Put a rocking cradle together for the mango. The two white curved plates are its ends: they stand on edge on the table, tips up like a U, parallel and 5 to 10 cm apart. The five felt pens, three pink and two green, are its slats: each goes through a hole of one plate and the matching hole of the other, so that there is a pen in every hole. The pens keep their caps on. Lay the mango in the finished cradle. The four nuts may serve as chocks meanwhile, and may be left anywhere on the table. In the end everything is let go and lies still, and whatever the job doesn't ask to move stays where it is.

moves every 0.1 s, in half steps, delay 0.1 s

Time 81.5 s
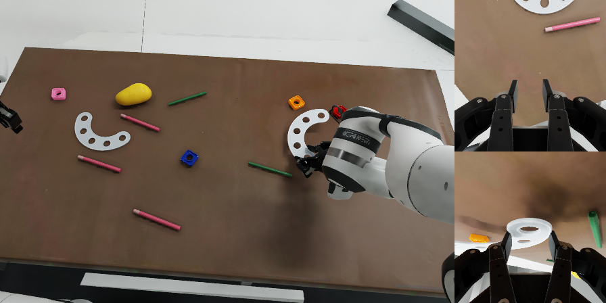C561 R562723376462571559426515434051e593595268 L367675365500600500587500452034e391593248

R458482526511454479490
R455484528512454481490
R452488528513454482490
R452492528513452482490
R454496530515450481490
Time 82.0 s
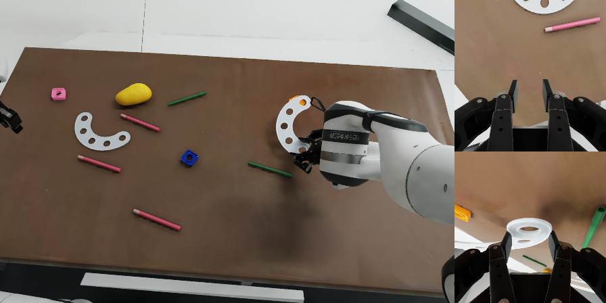C561 R557719379457573554448529420051e593595267 L367675365500600500587500452034e391593248

R455500531513450479490
R457506533515448481490
R457510533515448481490
R458514534515448481490
R461516537515448481490
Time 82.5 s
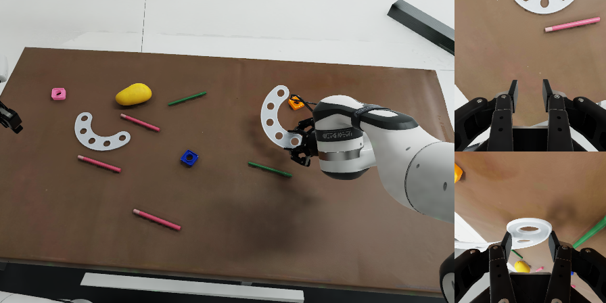C561 R550715382451572548478543413051e592595268 L367675365500600500587500452034e391593248

R462516538516448482490
R465516539516448482490
R468516539516448482490
R469516537517448484490
R469516537516448485490
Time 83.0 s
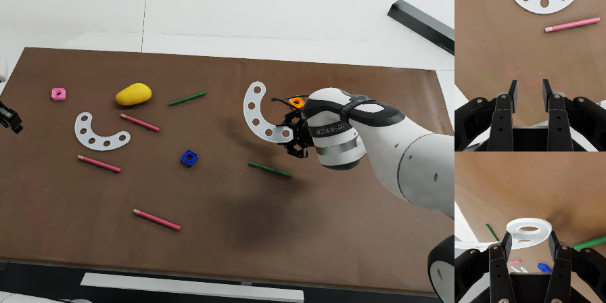C561 R542713387445573541513556418051e590597272 L367675365500600500587500452034e391593248

R469518537517448486490
R469518537517448486490
R471518536517448486490
R471518536517448486490
R471520536519450488490
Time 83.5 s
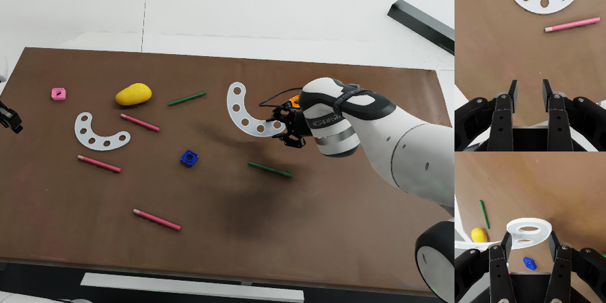C561 R536711391439572533541564435051e589599276 L367675365500600500587500452034e391593248

R471520536519450488490
R472522534519448491490
R471522533519448491490
R472522534519448491490
R472522534519450491490
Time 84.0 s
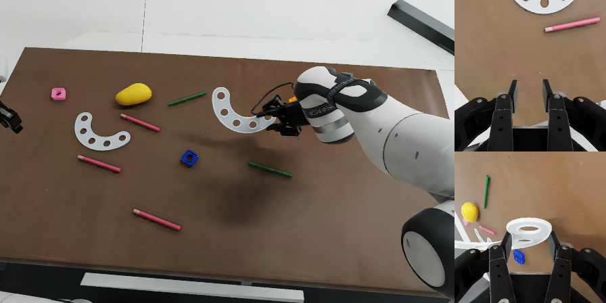C561 R530709396434571526560570462051e587602280 L367675365500600500587500452034e391593248

R471522533520450492490
R472522532521450494490
R472524532521448494490
R472524532521450494490
R471524530520450495490
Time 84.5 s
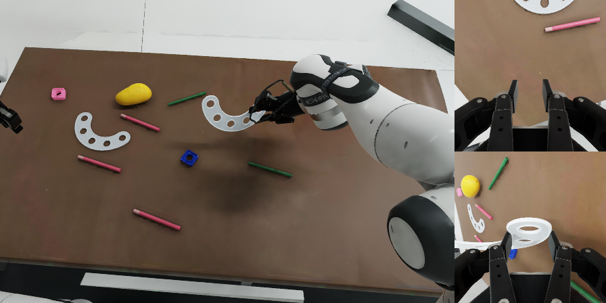C561 R524706400430569519570572494051e585605286 L367675365500600500587500452034e391593248

R471526530521450496490
R471526530521450496490
R474526530523450498490
R474526530523450498490
R474526530523452498490
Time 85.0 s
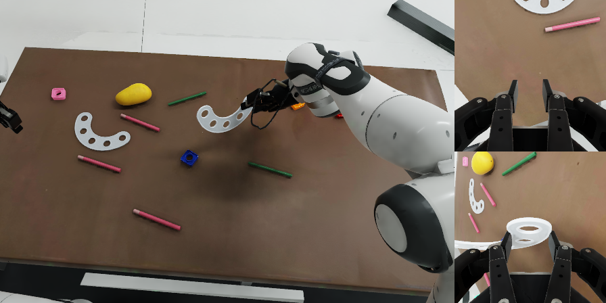C561 R518705404427568511568569524051e584609291 L367675365500600500587500452034e391593248

R474526530524452499490
R474528530523452501490
R476528530523452501490
R478530532524452502490
R478532532524454502490
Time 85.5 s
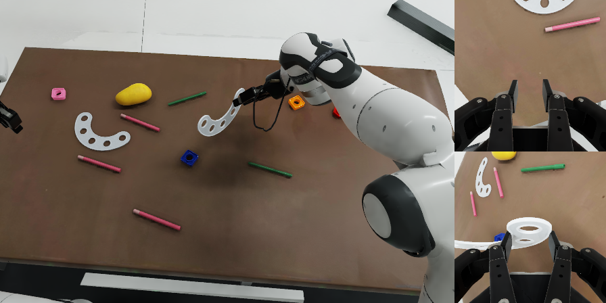C561 R511703408424565504556562555051e583615297 L367675365500600500587500452034e391593248

R478534532525454504490
R478536532525454504490
R486548526518462502490
R495556521511472500490
R504562516506480500490
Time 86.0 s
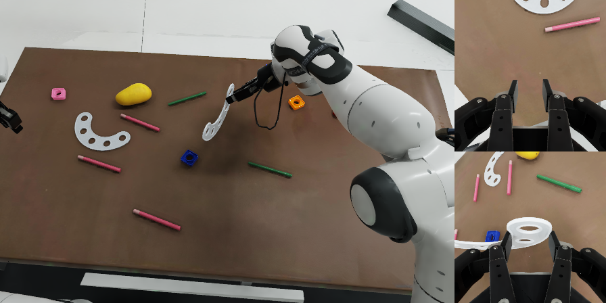C561 R505703412422563496536549579051e582622304 L368675365500600500587500452034e391593248

R507558510503484500490
R511550506499488499490
R513544505496490498490
R514542503494492500490
R516542502493494498490
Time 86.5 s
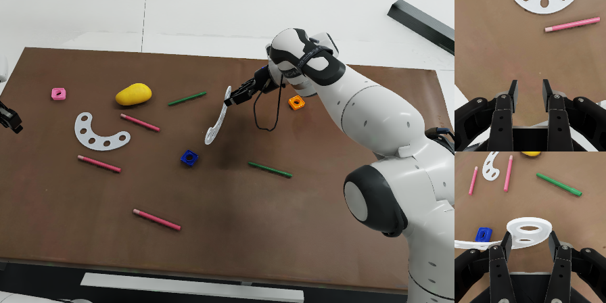C561 R503708414422563495530544585051e581627307 L368675365500600500587500452034e391593248

R516542502493494498490
R516542502493494498490
R514540500493494498490
R514538500493496498490
R516538499493496498490
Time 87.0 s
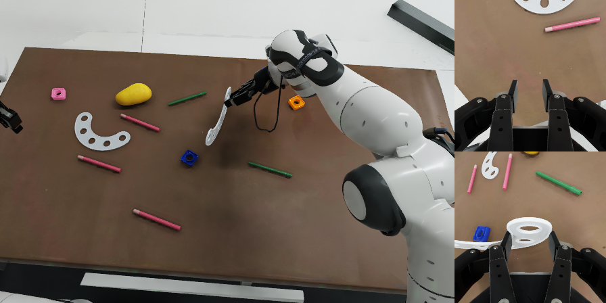C561 R503709414422563494529544585051e581628308 L368675365500600500587500452034e391593248

R517536501493496498490
R517534501493496498490
R516534502493496498490
R514534500493496498490
R513530502494496500490
R508520503
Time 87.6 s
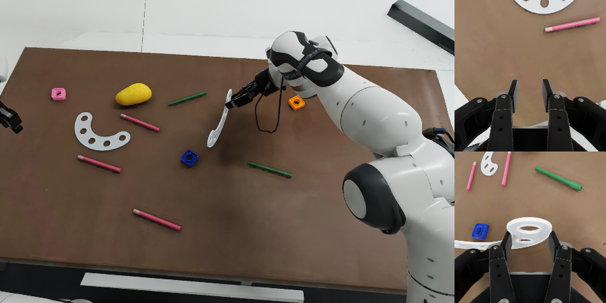C561 R504712414423563492528545585051e581629309 L368675365500600500587500452034e391593248

R503508503
hold
R496494498
R496494496
R499498496
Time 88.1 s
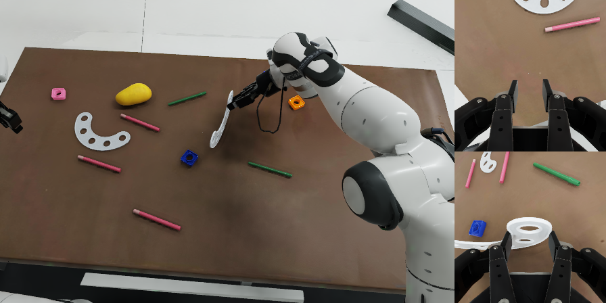C561 R505714415422562491527546585051e582632311 L368675365500600500587500452034e391593248

R502500496
R502500496
R502500496
R502500496
R502500496
R502500496
R502500496499502499525
R503500497499502499525
R504500496499502499525
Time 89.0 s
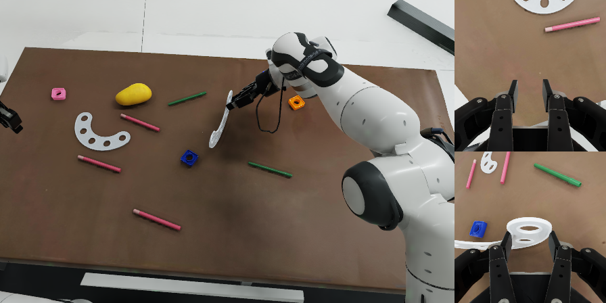C561 R505714415422562491527546584054e582632311 L368675365500600500587500452034e391593248

R506500497499500499520
R504500496500500497506
R503500497
R502498496
hold
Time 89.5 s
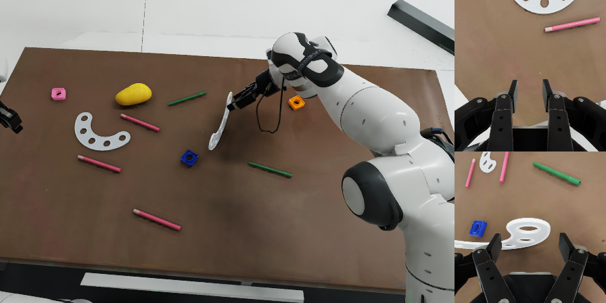C561 R505714415423563491528547584076e582632311 L368675365500600500587500452034e391593248

hold
hold
hold
hold
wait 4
R519496496 L514514509500490503533
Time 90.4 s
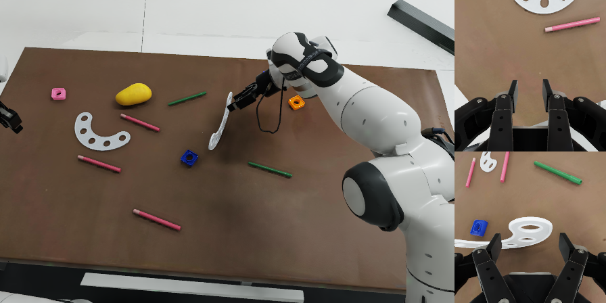C561 R505714414423563490528547584076e582631310 L368675365500600500587500452034e391593249

R537490490 L531530518498480504533
R562486475499502499500 L536534521497470508531
R579480461497502497500 L536536521495464510519
R581478454497500497500 L528530518497464508506
R581476443497502494500 L519524515498464510500
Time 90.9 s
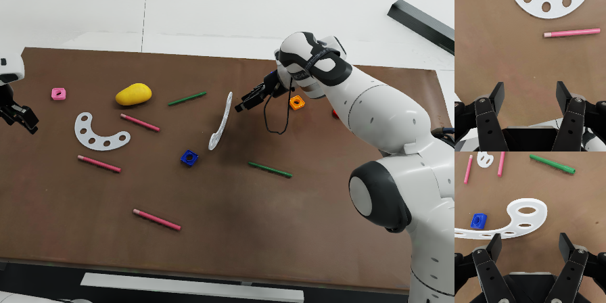C561 R512713413424565492531547583076e584627309 L372678367498600497592501461066e392593252

R580480436496502490500 L512518513500464511500
R580484430496502487500 L511514514501464513500
R556488445497502491500 L505508511501474513500
R554488447497504491500 L504510513501474513500
R558490445498506489500 L502512511501472516500
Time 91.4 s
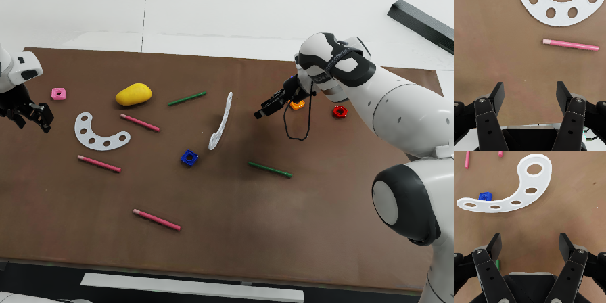C561 R528710403429570491537547580076e589615300 L377683369495600494598504482067e394593256

R570492443496508484500 L504514513499468517500
R551492455498506489500 L500510511501476516500
R550488453498506489500 L498510513499476517500
R555490451498508486500 L498512513501472518500
R564492445495510483500 L500512514501468521500
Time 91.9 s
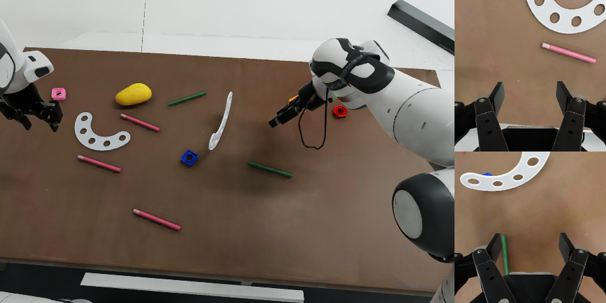C561 R539709395434575491543547577076e592608292 L380685371492599491600507498067e395593259

R545492458498508489500 L497508511501476518500
R548488455499508487500 L500510511501476518500
R554488452498508486500 L500510511501474518500
R563490447496510481500 L501510513501468521500
R544488459499508487500 L498506510501476518500
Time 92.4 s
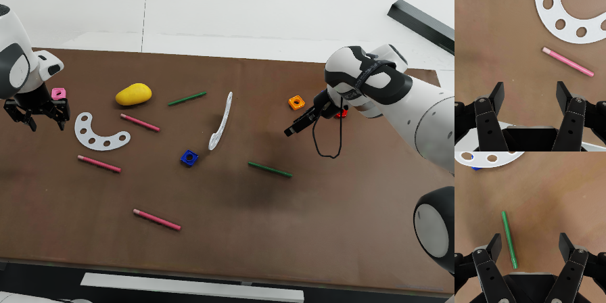C561 R552708386442581492552545573076e594602283 L382688372488599489598514515067e396593263

R544486459500508489500 L502510511501470521500
R548488458500508486500 L505514511501464524500
R558488454499508484500 L509518513501456527500
R561486451501510483500 L515520516502454528500
R562484450501510483500 L516520517502452528500
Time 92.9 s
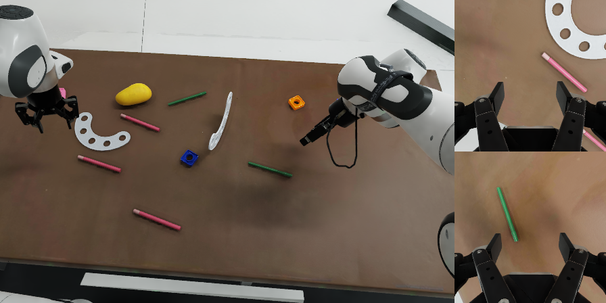C561 R563707377449586493560541569076e598597274 L385692374483597486591522536067e398594268

R563482447501510483500 L518520519503452530500
R564482448501510483500 L518518519503452533500
R565482453501510483500 L518516519505452534500
R569482457501512483500 L518516519506452533500
R571480461502512484500 L516516520507454534500
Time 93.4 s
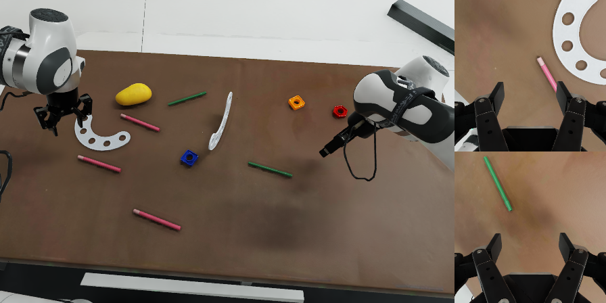C561 R577705367459591493568535564076e602594264 L391697377475595480571532562067e401596276

R575480466502512484500 L516516520507454534500
R577478471503512483500 L516516520509456536500
R580478477503512483500 L518516522510456537500
R580478480503512483500 L518516522512456536500
R581478484503510483500 L518516522513456537500
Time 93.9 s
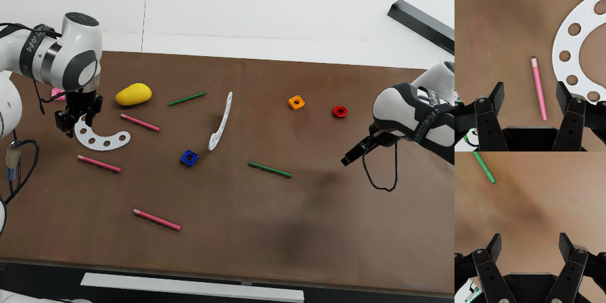C561 R592704360469595495577528558076e606592254 L396702380467591474544539581067e404599285

R584478487503510483500 L516514523513456537500
R585478489503512483500 L516514523514458539500
R585476489505512485500 L518512525514458539500
R584476490503512486500 L518514525516458540500
R585474491502512484500 L516514526516460540500
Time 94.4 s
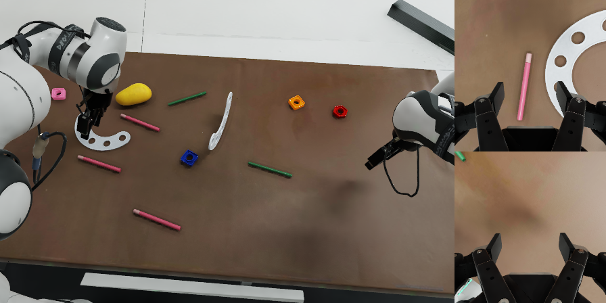C561 R607702357479598496582520553076e608591249 L400707382461587470515538591067e408603293

R585474491502512484500 L515514527519460540500
R587474490502512484500 L515514527519460540500
R585474489502512484500 L513512526520460542500
R585474489502512484500 L512512527520462542500
R585474489502512484500 L513512529521462543500
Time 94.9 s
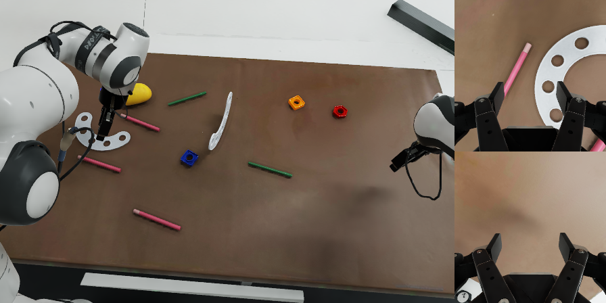C561 R625700354489599498588510546076e610591245 L406713385454581464479529593067e414609302

R581474490503510486500 L512510527521466543500
R560476493503508489500 L506504524517476536500
R551476496503506492500 L503502524517478533500
R545478499503504492500 L501500521519478532500
R544480500503504492500 L499496520517478530500
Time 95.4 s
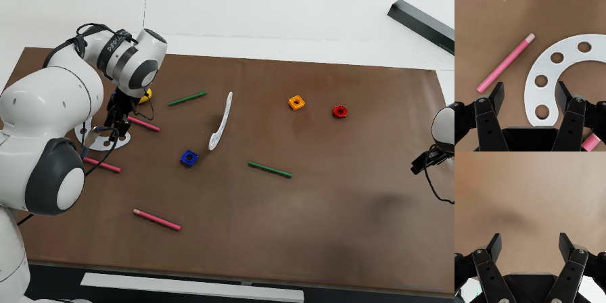C561 R638698351496600499591504541076e610591243 L411717387448576461457516589067e419616308

R534480504503504494500 L498494516513486526500
R530480505503502494500 L498498516511490523500
R527480508 L497500514509494519500
R527478508 L497502511509494519500
R528478509 L497502511508496517500
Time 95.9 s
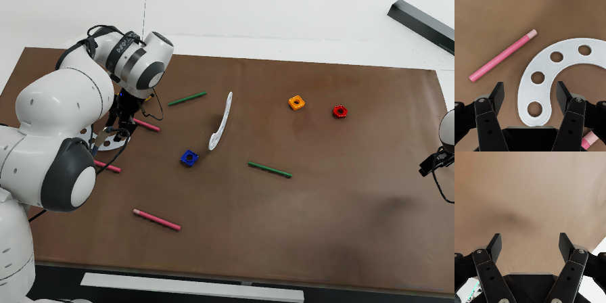C561 R643698350498600499592502539076e611591243 L412720389446574459448508585067e422620311

R528478509504502496500 L497502511508496517500
R531476509 L498502510509496516500
R527476511 L498498510508498514500
R521478513 L497494508507498513500
R517478515 L495488510507500513500
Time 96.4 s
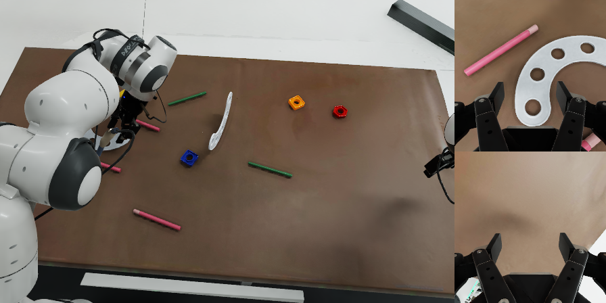C561 R646697349498600499593502537076e611591242 L412723389445572459445505583067e423622313

R515478516 L495486510508500512500
R515478516504498496500 L494484508507500510500
R515478516504498496500 L496484507507500510500
R512482513 L496486507504502510500
R508488509 L496490504503502509500
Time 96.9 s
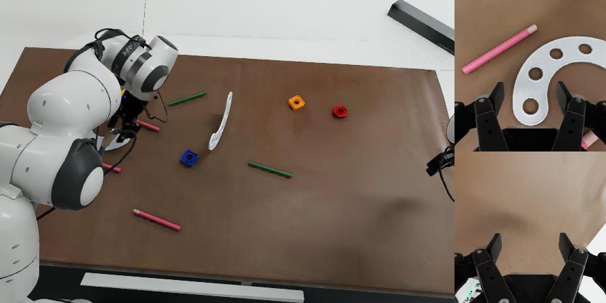C561 R647696350499600500593501537076e611591242 L412723390443572460444502583067e424623313

R503494503 L496494501
L496498501
L494500500
L497502500
hold
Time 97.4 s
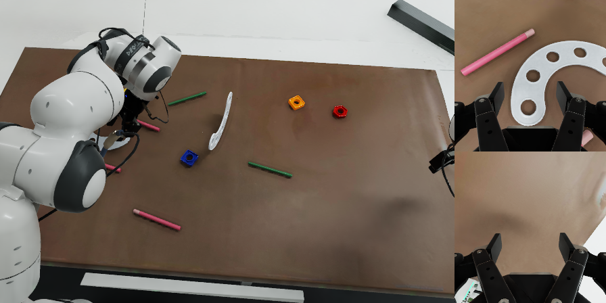C561 R648695351500600501593499537076e611591242 L412721390441570461445500583067e425623313

hold
hold
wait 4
L501512499
L501522499
L503532497
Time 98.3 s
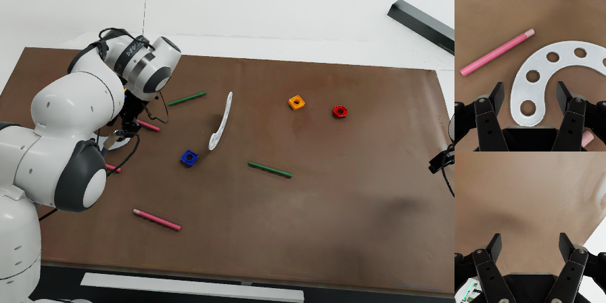C561 R648695351500600501593500538076e611591242 L411722390441570461445500583067e425623313

L503536497
L504536499
L506526500
L506522500
L506522500
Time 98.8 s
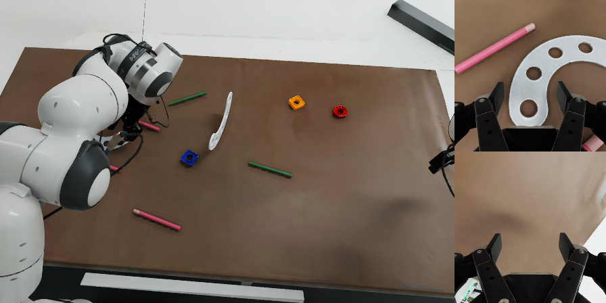C561 R648695351500600501593500538076e611591242 L411726390440569460445501584067e426625314

L506518500
L507518499e511500495
L507518499e513500493
L507516499
L509516495503498494500
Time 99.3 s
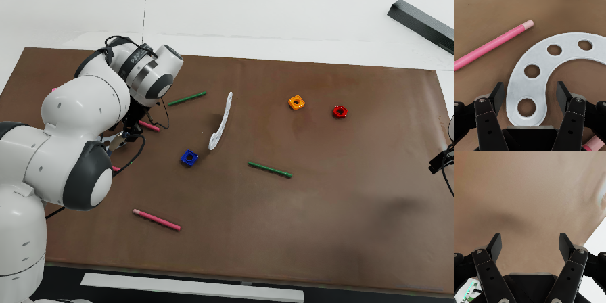C561 R648695351500600501593500538076e611591242 L411728390439569461445500584067e426626315

L509516495503498494500
L509516495502496493500
L507514493502496493500
L509512492502496493500
L510512493502498493500
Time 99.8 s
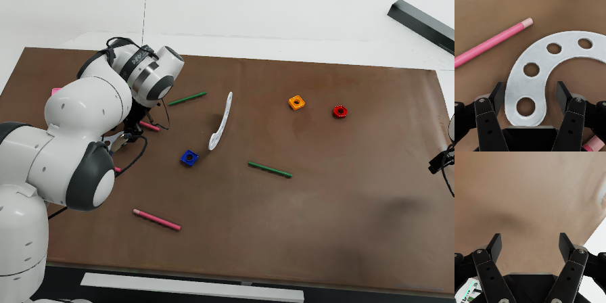C561 R648695350500600501593500538076e611591242 L411729391439569461446499584067e427626315

L510510493502498493500
L510510493502498493500
L506508492
L502506493
L499504493
L500500494
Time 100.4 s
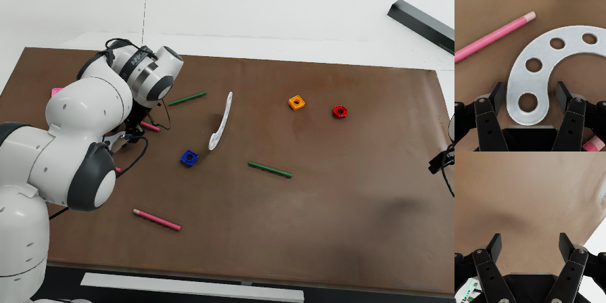C561 R648695350500600501593500538076e611591242 L412731390441571461444500583067e427626314

L499496496
L500496497
L500496497
L500496497
L500496497
L500496497
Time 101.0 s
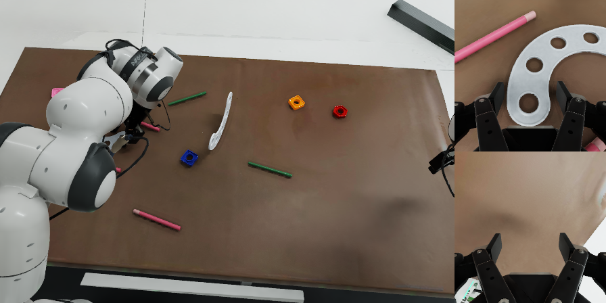C561 R648695350500600501593500538076e611591242 L412731390441571461445500583067e428626314

L500496497
L500496497
L500496497
hold
hold
hold
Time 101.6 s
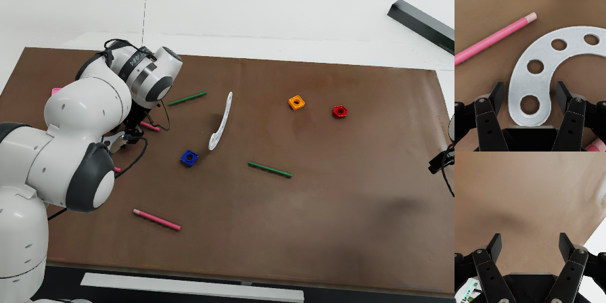C561 R648695350500600501593500538076e611591242 L412730390441571461445500583067e427625314

hold
hold
L501502501500500500460
L501500501500500500460
L501500501500500500460
L501500501500500500460
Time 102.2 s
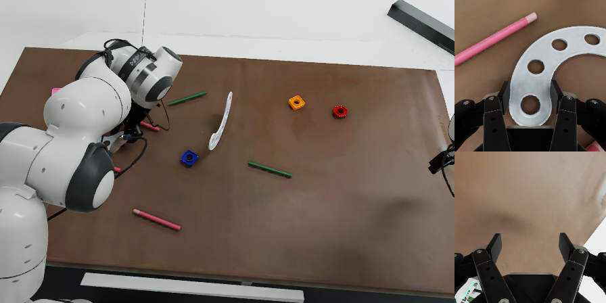C561 R648695350500600501593500538076e611591242 L412730390441571461445500583053e427625314

L501500501500500500460
L501500501500500500460
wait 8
L501480501499500499490
L501460501499502496490
L501428501495508483490
L500400500491512470490
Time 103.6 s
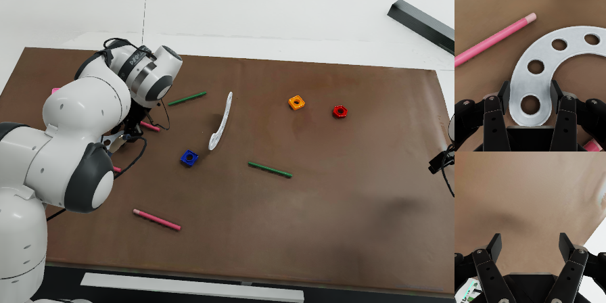C561 R648695351500600501593500538076e611591242 L412730390442571461445501584053e427625313

L496384496490516460490
L493380493491516456490
L492386488494516453490
L494396481494516453490
L501406477497518453490
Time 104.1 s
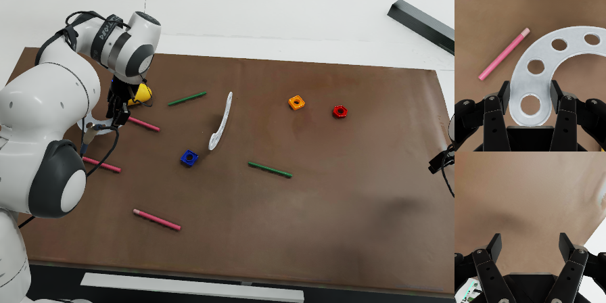C561 R648695351500600501593500538076e611591242 L413708393457583465459517590053e419614306

L506412478497518453490
L521422478500516453490
L530428480503516453490
L546442479504516455490
L556456481507516455490
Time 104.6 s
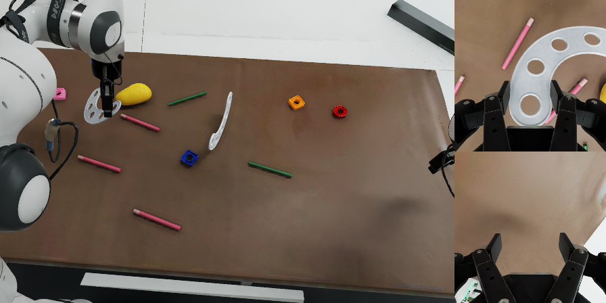C561 R648695351500600501593500538076e611591242 L418691392482593469477526594053e411605297

L567474484510516455490
L570490484511516454490
L570500484513516455490
L568504482514516454490
L568504482516514455490
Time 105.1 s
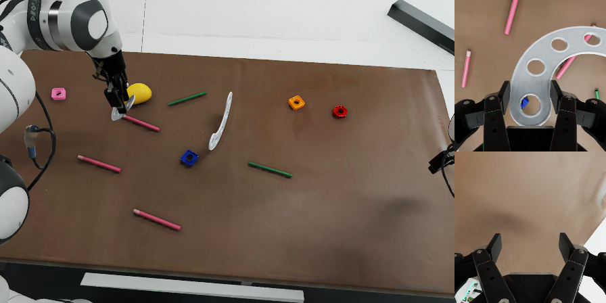C561 R648695351500600501593500538076e611591242 L432686391508597476496524597053e408601290

L568502482518514455490
L568502482520514457490
L570500481521514458490
L571500480522514460490
L573500481524514458490
